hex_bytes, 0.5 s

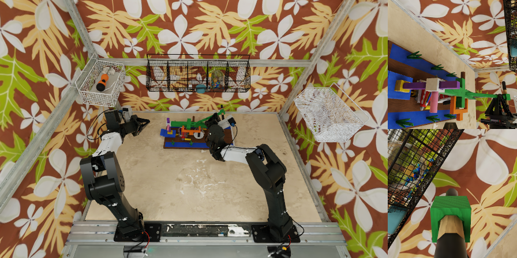R 128 663 636, 18 -6 98, 56 83 -6, 12. L -240 666 590, 65 34 68, 44 -90 3, 0. Camera 874, 1 78 63, 100 -1 0

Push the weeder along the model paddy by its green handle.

A3098A8718018007F2FFF800800800800800800FFF
